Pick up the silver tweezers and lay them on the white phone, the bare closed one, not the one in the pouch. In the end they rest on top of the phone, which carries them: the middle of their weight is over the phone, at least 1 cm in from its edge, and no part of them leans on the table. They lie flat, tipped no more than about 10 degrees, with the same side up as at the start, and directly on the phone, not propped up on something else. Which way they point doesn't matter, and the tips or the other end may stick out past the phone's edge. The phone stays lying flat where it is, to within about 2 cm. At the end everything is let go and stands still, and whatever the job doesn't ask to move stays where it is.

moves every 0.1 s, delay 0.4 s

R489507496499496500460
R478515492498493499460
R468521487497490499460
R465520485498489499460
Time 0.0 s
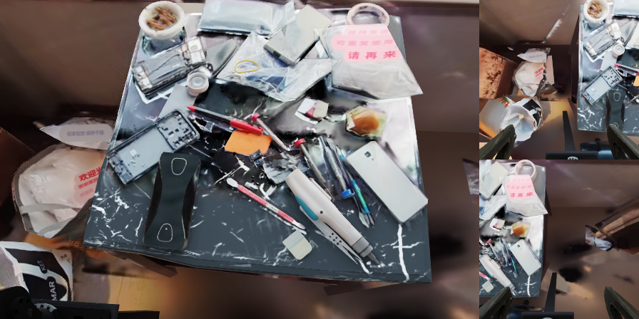C566 R597562299502587549600500495093 L418565312503589546600499496093

R467519486499490499460
R478512492500494499475
R478514493500494499492
R476517493500493499500
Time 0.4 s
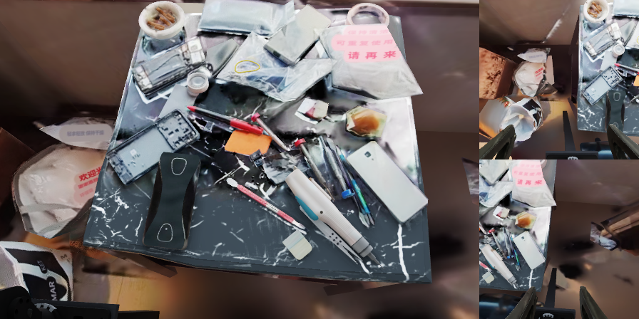C566 R589568296498589545600500505035 L418565312503589546600499496093

R469523489499491499500
R479514492500494499500
R479514493500495500500
R477517493500494499500
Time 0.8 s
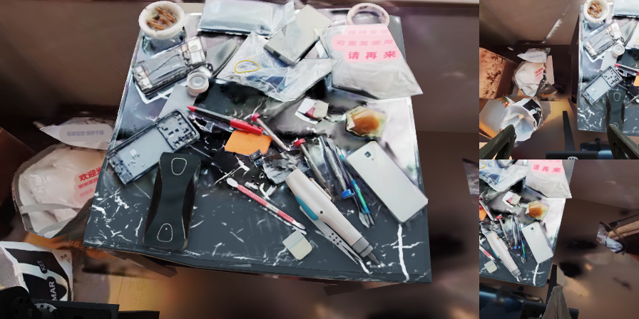C566 R580574293494591542599499516000 L418565312503589546600499496093

R469524489498491499500
R479516492499495500500
R481516494500496500500
R478518494501495500500
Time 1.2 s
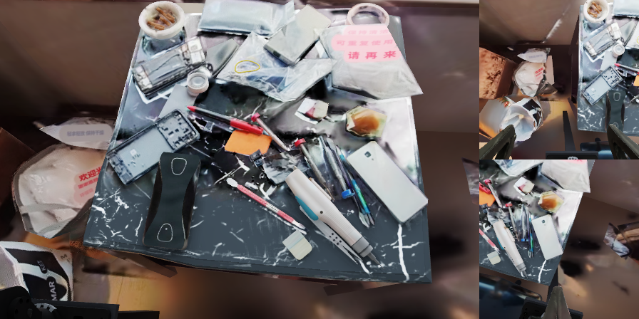C566 R572580290491592539596498526000 L418565312503589546600499496093

R471525489499491500500
R479517493500494500500
R480518495500495500500
R478520495500494500500
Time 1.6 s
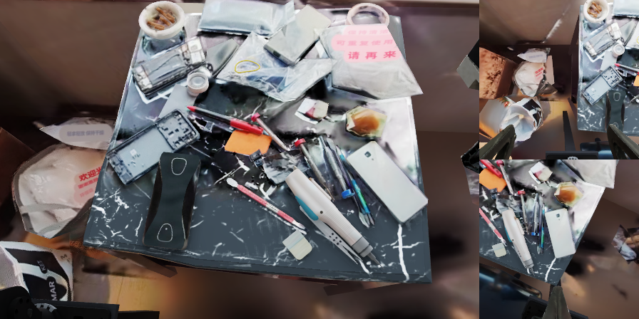C566 R563588286488593535593498536000 L418565312503589546600499496093

R472528491498491500500
R481520495499495500500
R481522497499495500500
R479525496499494500500
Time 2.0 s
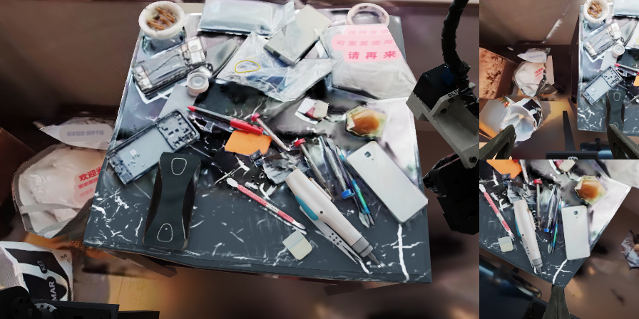C566 R555595283485594531589499546000 L418565312503589546600499496093

R474533492498490499500
R481525495498493500500
R483524498499494501500
R484524499500494502500
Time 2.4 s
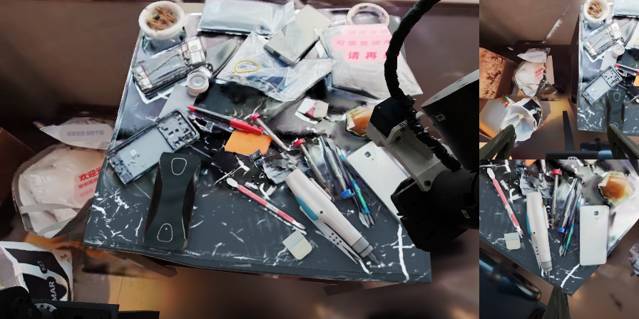C566 R549603280483595527584499554000 L418565312503589546600499496093

R483529496499492501500
R484526495498492500500
R486517498499494501500
R489513499500496502500
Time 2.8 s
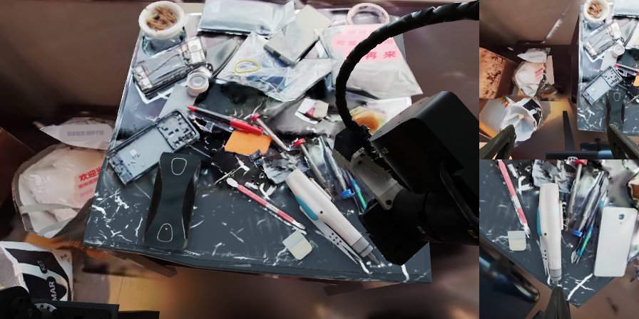C566 R543612279483596523579499561000 L418565312503589546600499496093

R493513499500497502500
R495514497
R495513497
R495511497
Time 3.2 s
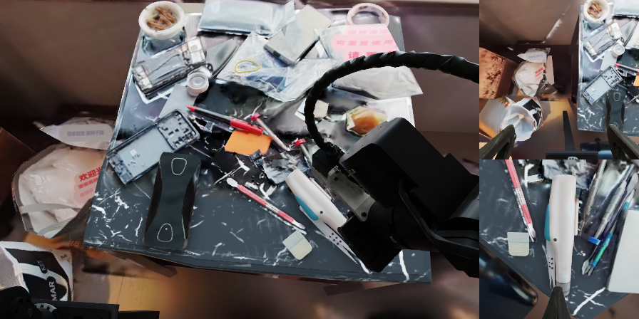C566 R540620278483596521575500566000 L418565312503589546600499496093

R495511497
R496511496
R496510496
R497507496
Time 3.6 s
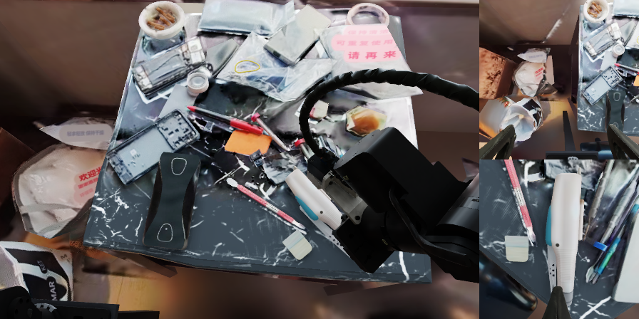C566 R539623278482596521575500566000 L418565312503589546600499496093

R498505497
R499503497
R499503496
R500503496
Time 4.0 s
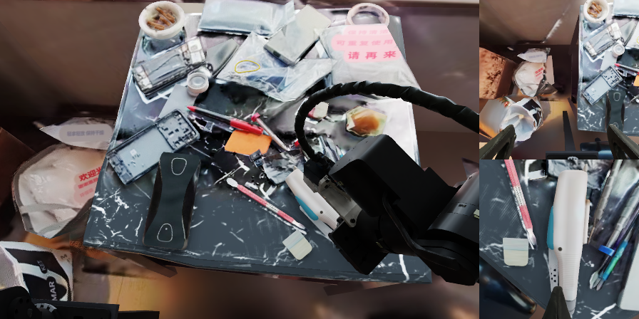C566 R538626278481596521574500567000 L418565312503589546600499496093

R500503496
R500503496
R500503495
R500503496
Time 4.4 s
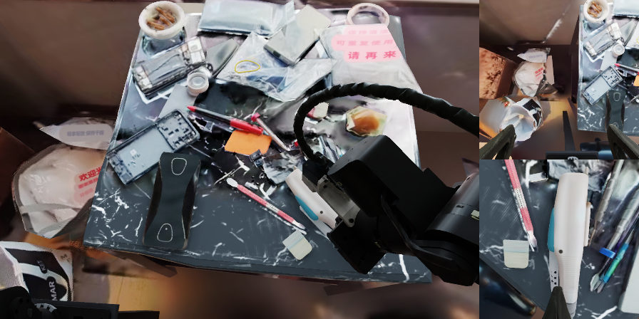C566 R538626278481596521574500567000 L418565312503589546600499496093

R500503496
R500503496
R500503496
R500503496
R500502496
R500501497
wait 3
R499503500
R497505501
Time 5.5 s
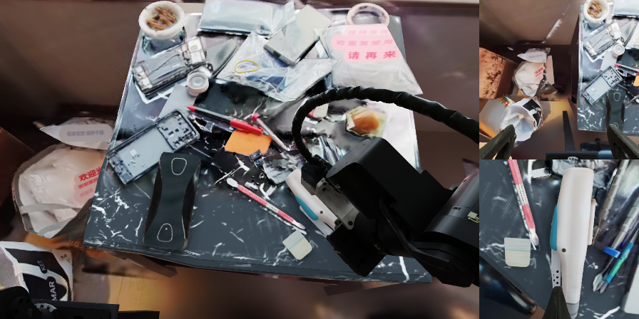C566 R537627277481596520574501568000 L418565312503589546600499496093

R496505501
R495506502
R495506503
R496506504
R496506504
R496506504
R497505503
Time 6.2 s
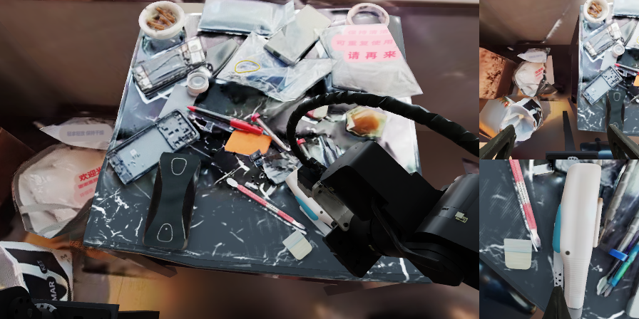C566 R537629277481596519573501568000 L418565312503589546600499496093

R498506503
R498507503
R498506503
R499507503
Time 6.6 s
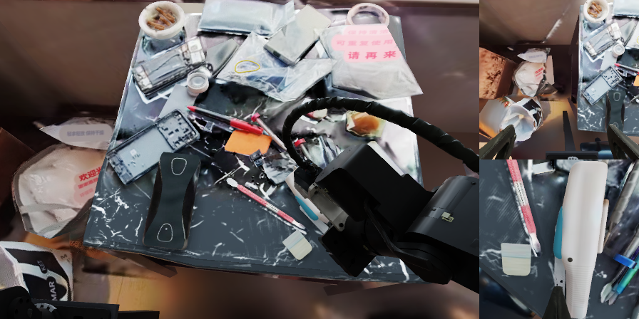C566 R536631277481596519573501568000 L418565312503589546600499496093

R498507503
R498506503
R498506503
R498505503
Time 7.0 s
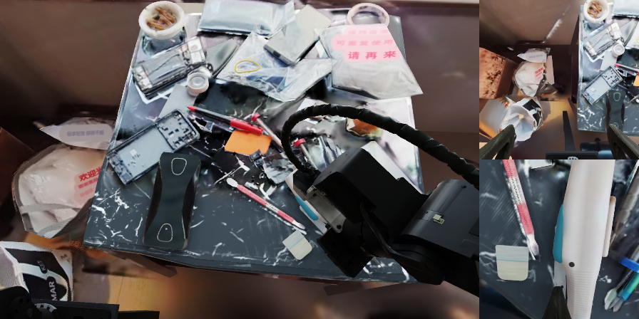C566 R536633277481596519573501568000 L418565312503589546600499496093

R500500500500500500500
R500500500500500500500
hold
hold
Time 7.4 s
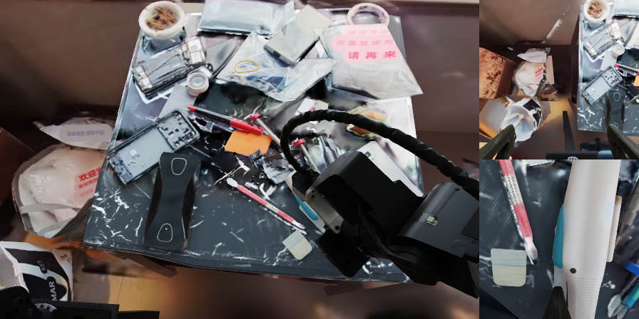C566 R535635277481596519573501568000 L418565312503589546600499496093

hold
R500503500
R499504499
R498505498
R497504497
R497504495
R498504494
R498505494
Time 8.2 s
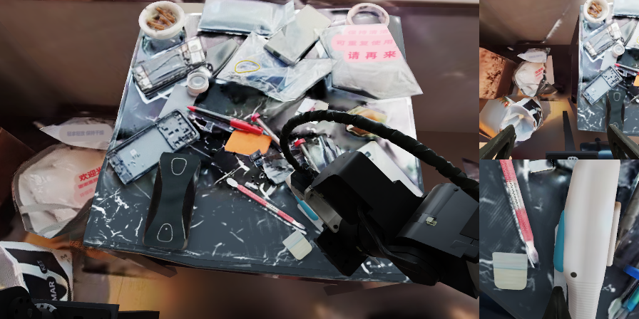C566 R535635278480596520573501568000 L418565312503589546600499496093

R499504494
R500504494
R502504495498501498500
R503504497498501498500
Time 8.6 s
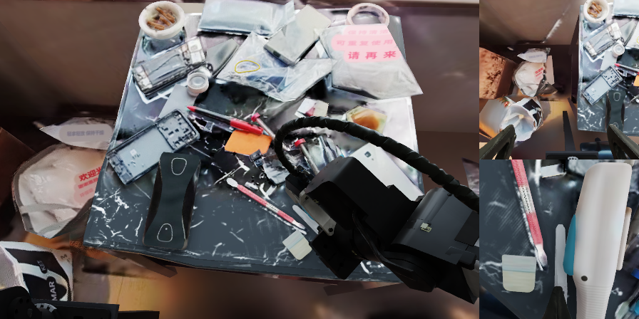C566 R533635277479595521573501569000 L418565312503589546600499496093

R504504497498501498500
R504504497
R500500500500500500500
hold
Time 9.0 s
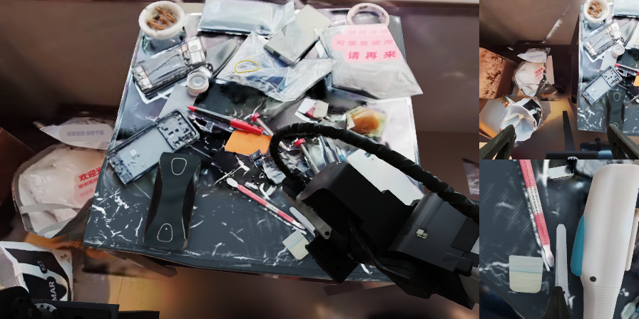C566 R531635276478595521573502569000 L418565312503589546600499496093

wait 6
R501495499
R502491498
R502491498
R501491499
R499492501
R498492502
R497492503
R496492503
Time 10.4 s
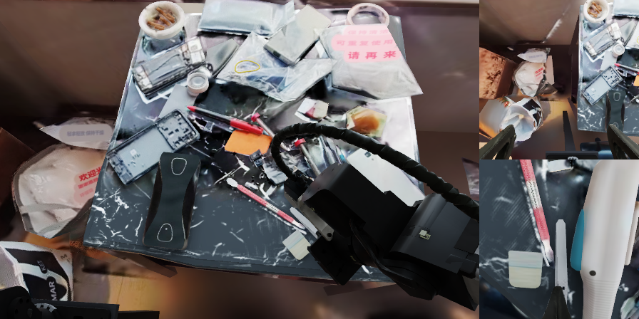C566 R532635275479596520573501569000 L418565312503589546600499496093

R496492503
R496492503
R496492504
R497492504
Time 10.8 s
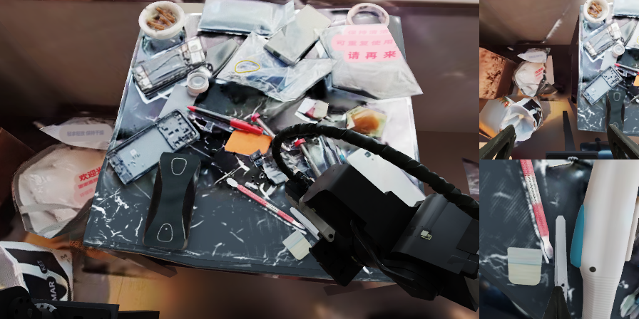C566 R533635275480596519573501569000 L418565312503589546600499496093

R497492504
R497493504
R496493504
R496493504
R496493504
R496493504
R496493504
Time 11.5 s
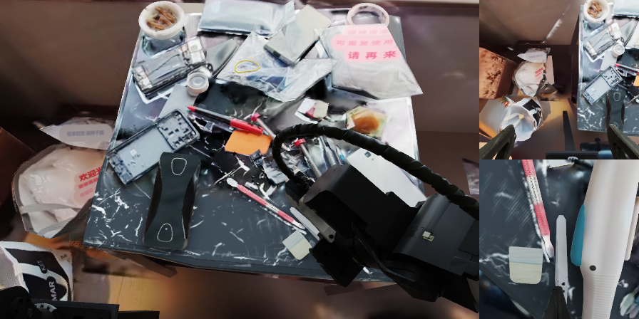C566 R533634274480596519573501569000 L418565312503589546600499496093

R496493504
R497494504
R498496503
R499498501
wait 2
R499499504500500500522
R498500507500500500522
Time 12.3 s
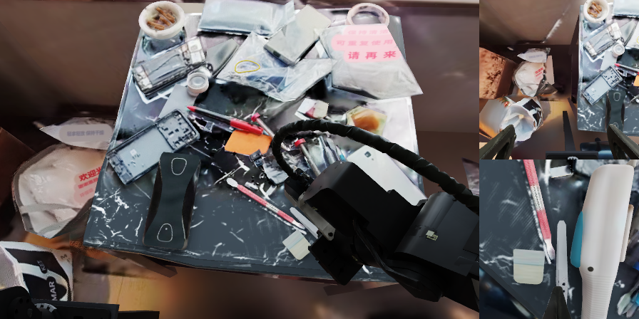C566 R532633275478595520573502569000 L418565312503589546600499496093

R498500507500500500515
R500505504
R501508503
R502510503
R501512503
R502513503
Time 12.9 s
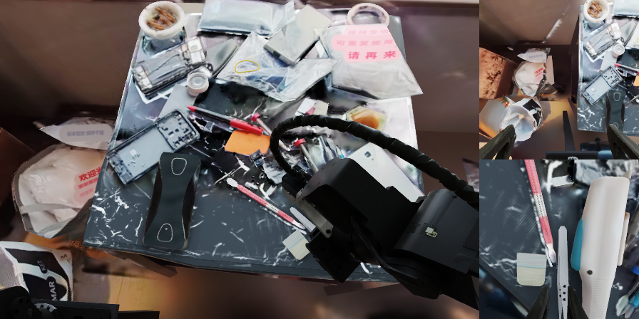C566 R531632276477595521573502569021 L418565312503589546600499496093

R502515501
R504516500
R505517499
R505514499
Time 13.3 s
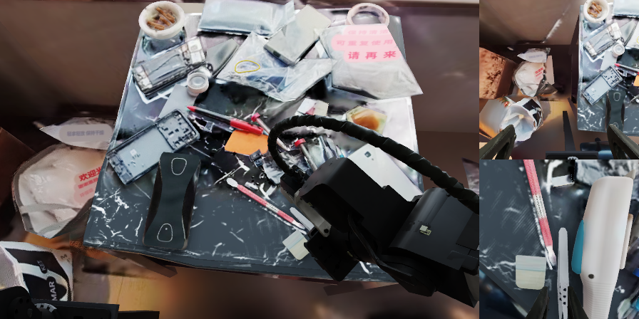C566 R530633276478595521573502569021 L418565312503589546600499496093

R505511500
R505510500
R505510499
R505510499
